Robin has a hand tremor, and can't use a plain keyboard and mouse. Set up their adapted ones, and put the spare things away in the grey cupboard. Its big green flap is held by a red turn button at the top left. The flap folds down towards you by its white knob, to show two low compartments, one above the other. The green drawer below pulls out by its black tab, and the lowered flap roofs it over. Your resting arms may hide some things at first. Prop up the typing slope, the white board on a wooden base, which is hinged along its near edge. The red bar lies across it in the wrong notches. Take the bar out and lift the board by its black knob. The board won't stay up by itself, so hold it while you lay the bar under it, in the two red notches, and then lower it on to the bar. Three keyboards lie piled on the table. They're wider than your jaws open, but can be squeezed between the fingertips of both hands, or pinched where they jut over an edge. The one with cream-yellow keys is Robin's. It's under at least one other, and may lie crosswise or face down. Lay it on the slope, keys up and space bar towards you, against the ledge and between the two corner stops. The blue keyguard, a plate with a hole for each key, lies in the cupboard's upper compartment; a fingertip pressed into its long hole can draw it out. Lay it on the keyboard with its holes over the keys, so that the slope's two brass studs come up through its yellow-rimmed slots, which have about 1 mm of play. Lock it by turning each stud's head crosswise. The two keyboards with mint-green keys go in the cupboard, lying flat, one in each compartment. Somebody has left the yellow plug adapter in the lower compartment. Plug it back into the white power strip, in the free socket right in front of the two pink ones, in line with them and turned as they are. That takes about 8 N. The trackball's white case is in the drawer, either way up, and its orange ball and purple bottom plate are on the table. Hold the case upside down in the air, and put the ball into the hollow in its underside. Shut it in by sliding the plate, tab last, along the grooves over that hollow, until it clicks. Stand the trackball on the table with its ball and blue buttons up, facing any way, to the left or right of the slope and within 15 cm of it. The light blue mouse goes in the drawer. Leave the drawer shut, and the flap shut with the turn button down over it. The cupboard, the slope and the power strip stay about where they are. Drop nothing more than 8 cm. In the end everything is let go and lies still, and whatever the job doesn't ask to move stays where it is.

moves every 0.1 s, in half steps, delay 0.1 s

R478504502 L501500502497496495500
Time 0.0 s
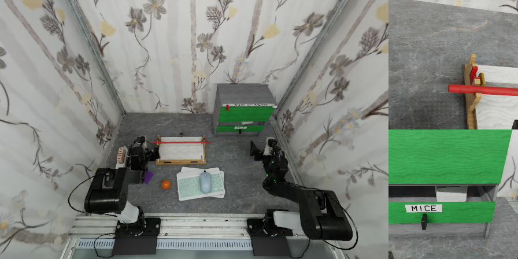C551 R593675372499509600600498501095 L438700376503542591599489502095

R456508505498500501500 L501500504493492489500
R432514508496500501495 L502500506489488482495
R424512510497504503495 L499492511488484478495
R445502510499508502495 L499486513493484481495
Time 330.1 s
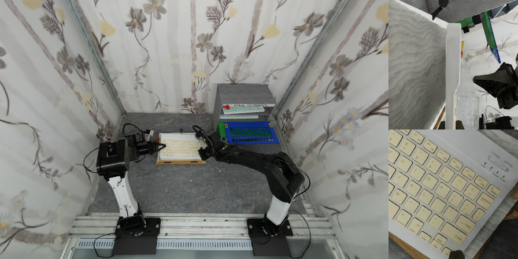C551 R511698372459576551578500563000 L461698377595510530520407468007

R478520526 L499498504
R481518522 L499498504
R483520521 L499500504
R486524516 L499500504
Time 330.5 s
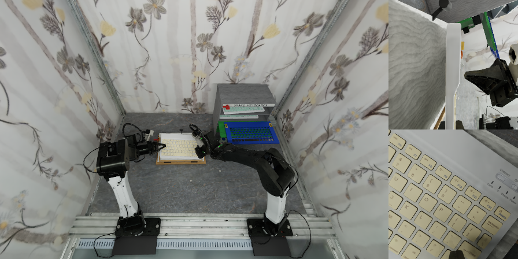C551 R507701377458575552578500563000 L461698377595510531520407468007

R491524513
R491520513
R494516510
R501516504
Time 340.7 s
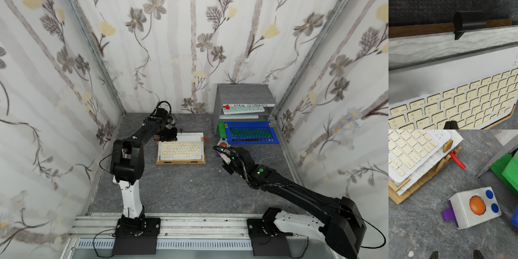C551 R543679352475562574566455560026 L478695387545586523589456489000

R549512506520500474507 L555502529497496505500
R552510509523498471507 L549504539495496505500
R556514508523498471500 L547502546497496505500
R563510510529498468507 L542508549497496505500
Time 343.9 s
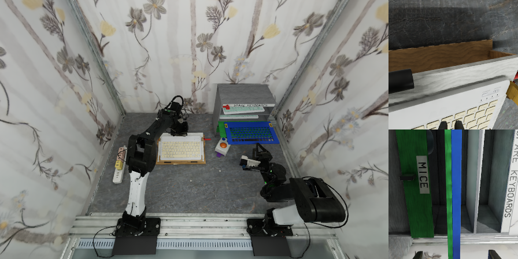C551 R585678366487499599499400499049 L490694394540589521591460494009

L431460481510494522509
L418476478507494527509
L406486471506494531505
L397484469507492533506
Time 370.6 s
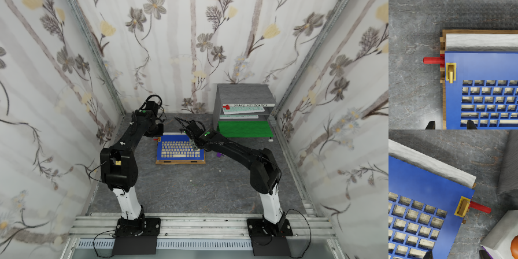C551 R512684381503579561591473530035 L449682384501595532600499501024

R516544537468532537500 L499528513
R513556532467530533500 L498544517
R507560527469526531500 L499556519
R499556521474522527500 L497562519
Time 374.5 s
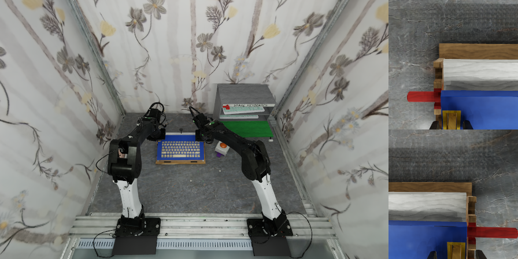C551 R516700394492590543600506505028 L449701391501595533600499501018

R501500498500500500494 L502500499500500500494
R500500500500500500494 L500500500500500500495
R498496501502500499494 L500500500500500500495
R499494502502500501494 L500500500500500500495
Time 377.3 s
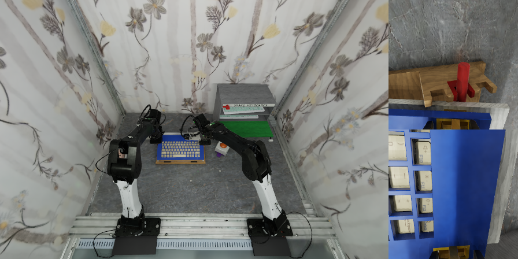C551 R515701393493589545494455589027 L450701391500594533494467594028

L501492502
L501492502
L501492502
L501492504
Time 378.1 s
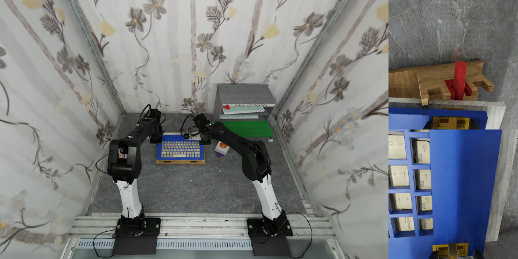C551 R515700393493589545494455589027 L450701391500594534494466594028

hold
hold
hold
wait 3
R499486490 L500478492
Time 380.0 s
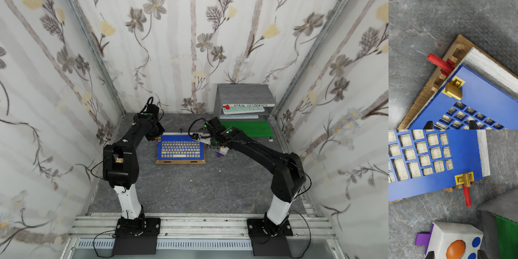C551 R525680374485584553518450585032 L449689387500594533584482551028

R552474478516526529500 L505508503498604540500
R559472482518526530506 L510502497500576531500
R565472487519526534506 L513496495504548522500
R561480488516524531500 L513494493504528515500
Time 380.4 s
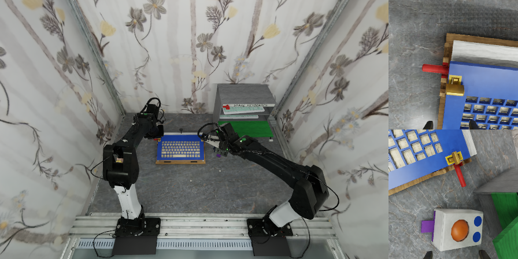C551 R537676368482577561538448577037 L448689386500595533600497507028

R562480492517524533500 L519484485508518516500
R561482494519522534500 L526478481511516518500
R558490493516520531500 L526478481511512518500
R561490494517520533505 L537472484516514523505
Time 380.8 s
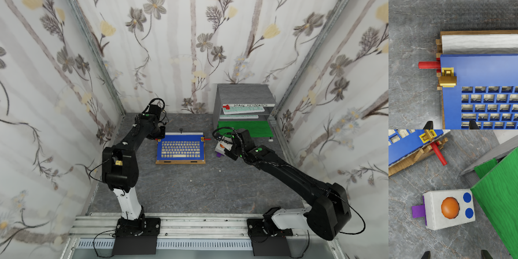C551 R548674365482571568553449568037 L451686384498594535600503498028

R560486499519518534505 L545472484518514528506
R558492499516516531500 L546474486518514528500
R560492501517516533500 L551472491520514530500
R559492503519516534500 L548472494523514531500
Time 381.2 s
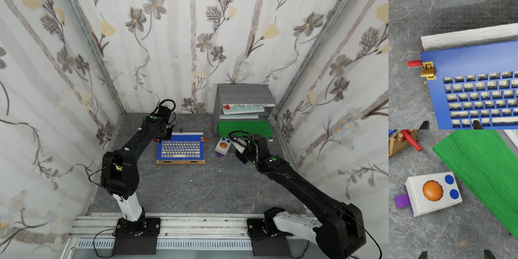C551 R561674363482563575568453556042 L460681381492590542598514488033

R554496502516514531500 L540476496522510529500
R557496504518514530505 L548474496522512529500
R558494509519514532506 L549470499525512531500
R556498508518514530500 L546472500524510529500
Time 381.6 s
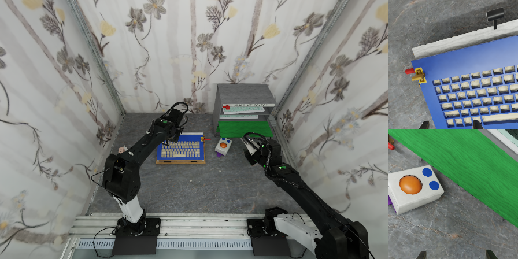C551 R576675363484555582582461543047 L470677379484584552593530480033

R556498510520514530500 L552468503524512529507
R557496512523512531500 L553464507527512530507
R553494513520510530500 L550464510526510528500
R558494516522512529500 L557464514528510528500
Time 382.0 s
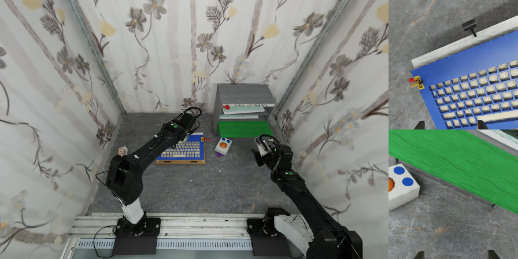C551 R587676363488549586590469531047 L478673377480578559587542475040

R557494520525512531500 L560470515527510530500
R551500520522510527500 L556478516524510529500
R556506525520512528500 L562482515525512531505
R558500530524512529500 L564478514525512533505
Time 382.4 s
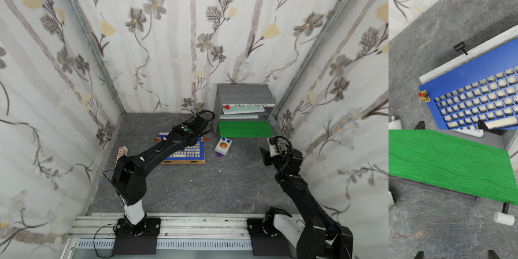C551 R600678365492542591597481517047 L488667377477569569579555472041

R554500531523512525500 L562478517524510529500
R546500531523510523500 L571474517527512530500
R534492536524508519500 L574474516530514534500
R520490530520504513500 L560478515526510528500
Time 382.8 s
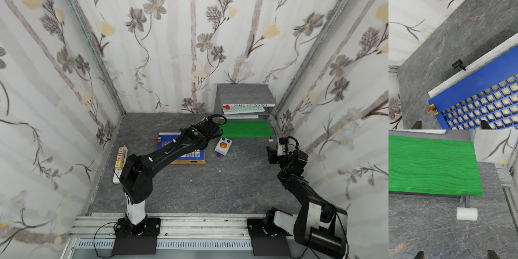C551 R610681369496536593600493506047 L498663378475559577568568470044

R511490526517504510500 L568478515527512530505
R504486524517504508500 L572474516529512532505
R501488520514502505500 L564476516526510526500
R502494522509502504500 L575476511526512526500
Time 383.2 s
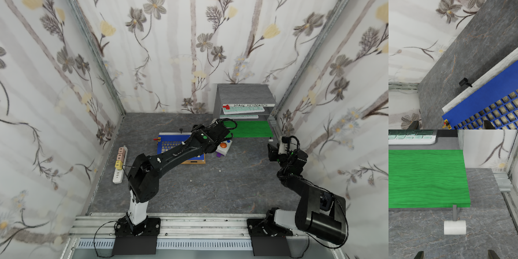C551 R612682372497531595600499503047 L508660379476547585554579472049

R499494527508500500500 L580474514529514530500
R496492526508500498500 L568476515525510524500
R496490532508498498500 L574478514526512526500
R499486535509500496500 L581474516528514528500
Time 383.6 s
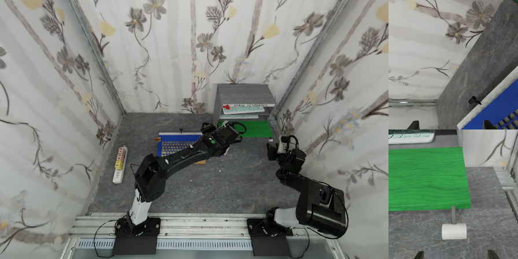C551 R612683375497531595600502503047 L518656380479536591540588475049

R500488531509500496500 L570476515525512522500
R498490532509500496500 L580476514527514524500
R498490533507500496500 L587472514527514526500
R498490532507500496500 L574476514526512520500
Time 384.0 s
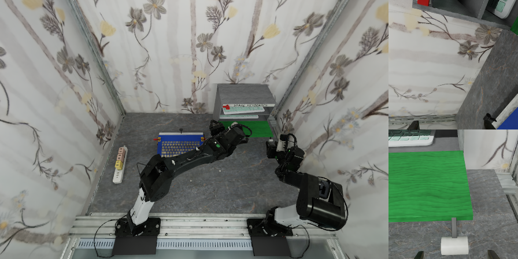C551 R612684378496530595600502503047 L527652382483524596525595480049

R498488523507500496500 L574478514524512519500
R497488513507500496500 L566478516523512517500
R499490511508500498500 L564478516522510515500
R499490511508500498500 L559486511518510512500
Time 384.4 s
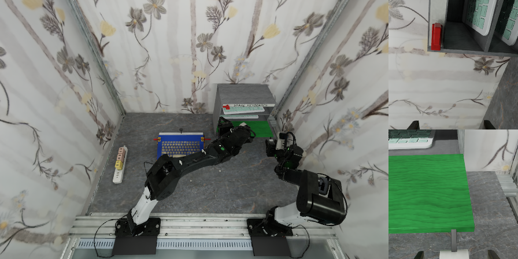C551 R612684380497530595600501503047 L537649385489513598511599488049

R499490511508500498500 L553490511515510510500
R498492509 L546494511514510507500
R498492507 L542498512512510505500
R501494504 L540504512511510503500
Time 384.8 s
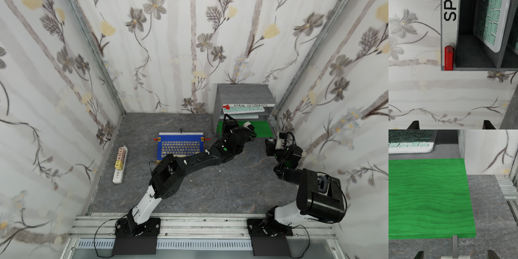C551 R612683381497527596600501503047 L542645387491506599502600494049

L536506511509508502500
L530508513508508500500
L527510516508508500500
L524510514508508498500
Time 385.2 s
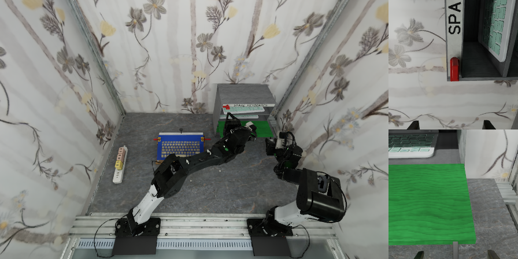C551 R612682382497526597600500503047 L544644388494503600498600497049

L523512510505506497500
L519514509505504495500
L515514509505502495500
L513516509502502493500
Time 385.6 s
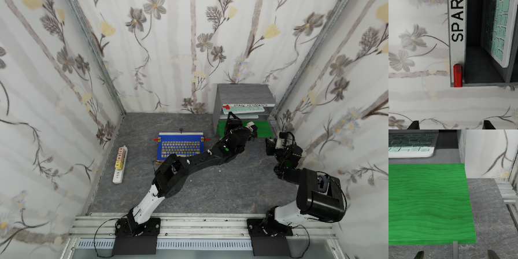C551 R612682382497526597600500503047 L546644389496502600497600498049

L513520509502502493500
L515520509502502493500
L512520507503502495500
L507512504
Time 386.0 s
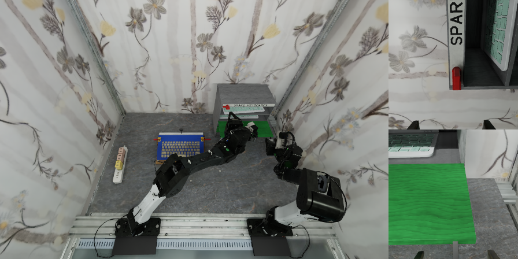C551 R612682382497526597600500503047 L547645389496501600497600499049

hold
L498492501
L498496499
hold
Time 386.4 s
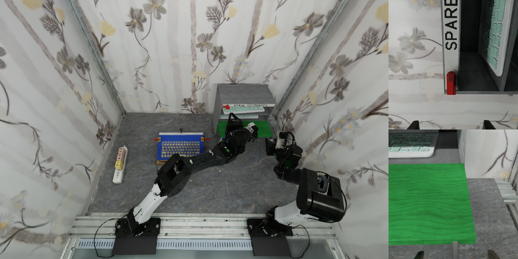C551 R612682382497526597600500503047 L548646390497500600499600500049

hold
hold
hold
R499500498498500501495
R498500501500500500495
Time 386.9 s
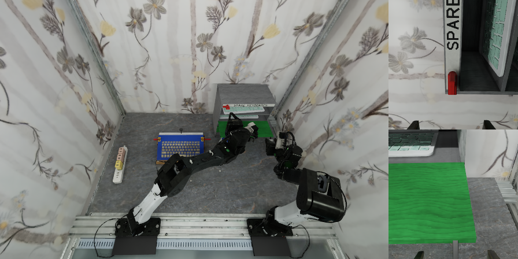C551 R612683382497526596600500503047 L548646390497500600500600500049

R498500501500500500494
R500498500499500498494
R500498500499500498494
R500498500500500500494
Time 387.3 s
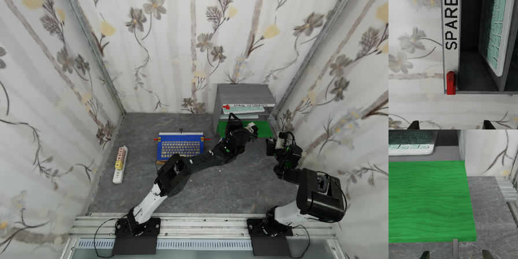C551 R612683382497527596600501503038 L548646390497500600499600500049

R500496500501500498494 L498496499
R500496500501500498494 L498494499
R500496500501500498494 L498494499
R500496500502500499494 L499494498
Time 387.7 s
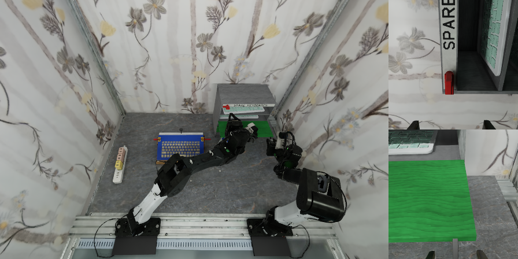C551 R612683382497527596600501503030 L548647390497500600499600500049

R500496500502500499494 L499494498
R500496500502500499494 L498494499
R500496500502500499494 L498494501
R500496500502500499494 L498494499
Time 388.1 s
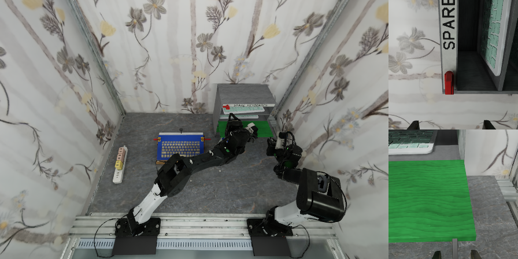C551 R612683382497527596600501503022 L548647390497500600499600499049

R502496499502500499494 L498494499
R500496500502500499495 L500494500
R500496500502500499495 L500494500
R499492498502500499507 L500494500
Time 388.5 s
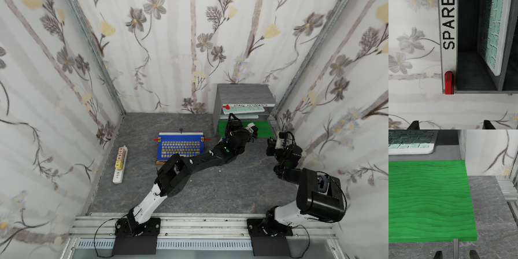C551 R612683382496527596600501503021 L548647390497501600499600499049

R501486498 L500494500
R501474496 L500494500
R502460493 L500494500
R500446494 L500494500
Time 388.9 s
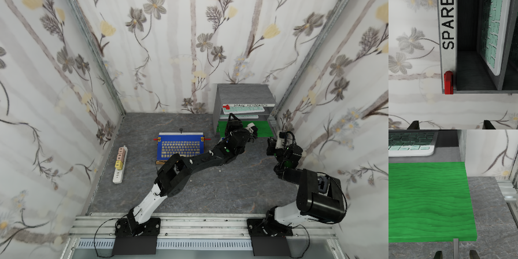C551 R612681381497527596600501503021 L548647390497501600498600499049

R499438496 L500494500
R498432501 L500494500
R497430505 L500496500
R495426514 L500496500
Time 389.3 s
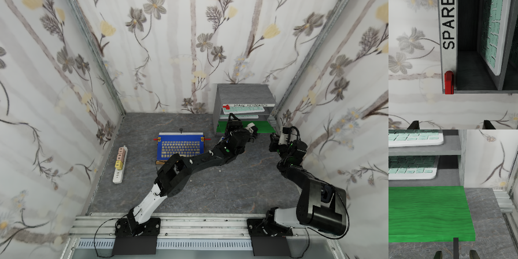C551 R612671382497525597600500503021 L548647390497501600498600499049

R495420522 L500496500
R497412534
R499410544 L500496500
R500434533
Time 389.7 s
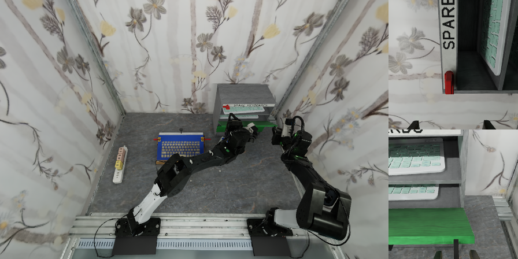C551 R612661386496528596600500504021 L548647390497501600498600499049

R501436543 L500496500
R500436554
R498430571506502500500
R499440575
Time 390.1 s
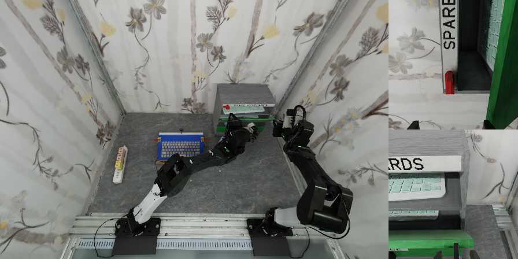C551 R611653393496529596600500504021 L548647390497501600499600499049

R500456570
R499466566
R501476558 L498502523
R501484551 L498506546
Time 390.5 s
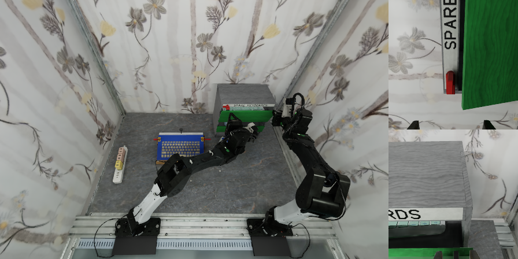C551 R611647404496527596600500504021 L548646390497500600499600500049

R500490539 L498512565
R501494529 L502538572
R501496520 L514574560491502513500
R502498514 L525598549486504518500
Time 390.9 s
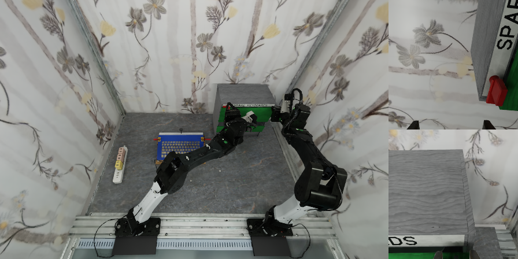C551 R611645409496527596600500504021 L544635397494495600508600505049

R501498512 L530596542486506518500
R503498510 L526580537490504515500
R503498510 L519568534491504513500
R503498510 L515566533491502513500
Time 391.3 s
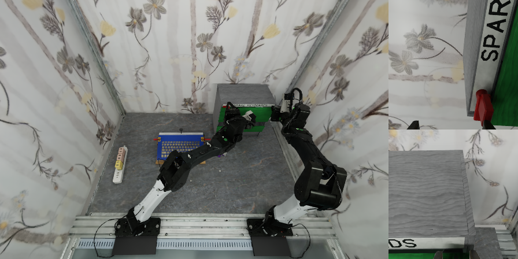C551 R611645409496527596600500504021 L545639402496497600505600503049

R503498510 L515568533491502513500
R502500506 L517572535491502513500
R501500504 L518574528489502513495
R503500503 L519574524490502515495
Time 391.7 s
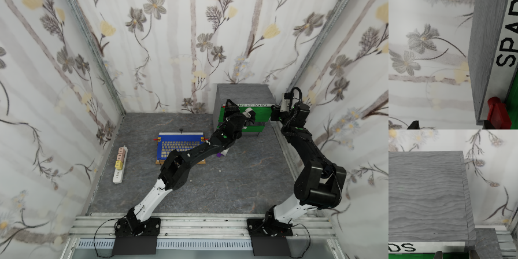C551 R611645410496527596600500504021 L545637405496496600506600504048

R503500503 L519574518489502513494
R503500503 L519572516489502513494
R503500503 L519576516489502513494
R503500503 L519578516491502513495
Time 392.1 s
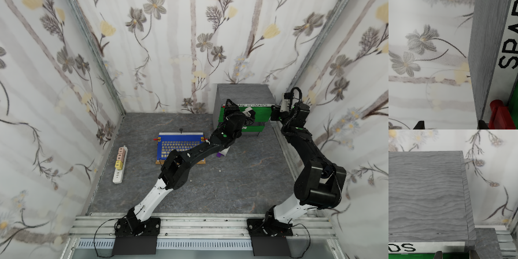C551 R611645410496527596600500504021 L545636405496497600505600504040

R503498503 L519576516491502513500
L519576516491502513500
L516570514492502510500
L511552512494500508500
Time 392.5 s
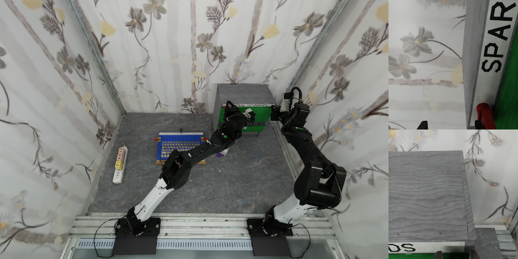C551 R611645410496527596600500504021 L546639406496497600504600503036

L509552510492500510500
L508552508491500513500
L506550507489500513500
L506550507489500513500
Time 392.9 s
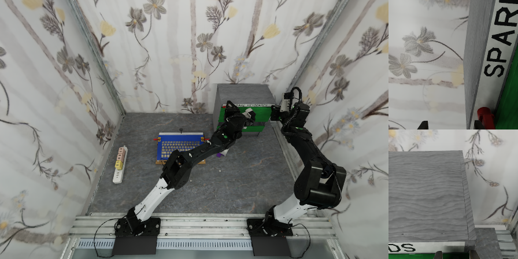C551 R611645410496527596600500504021 L546639406496496600506600504035

L506548507491500513500
L506548507491500513500
L506548507491500513500
L506548507489500513500
L506546507491500513500
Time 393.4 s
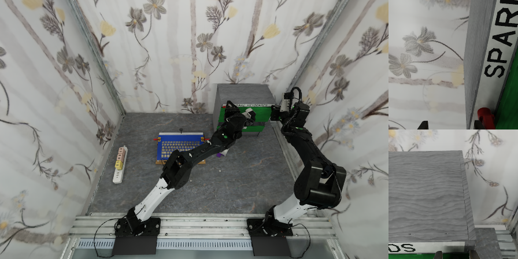C551 R611645410497527596600500503021 L546639406496496600507600505035

L506546507491500513500
L506546507491500513500
L506546507491500513500
L506548507489500513500
L506546507489500513500
R500500500 L500500500500500500500
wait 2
L500504500
L504504482
L505504465
L506506459497502503505
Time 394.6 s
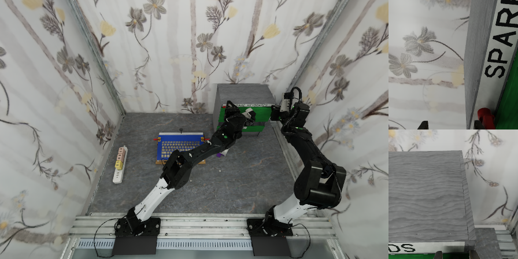C551 R611645410497527596600500503021 L546639406496495600508600506035

L503508456496500507505
L506516461492498510514
L508526467491498513512
L511538472488498516518
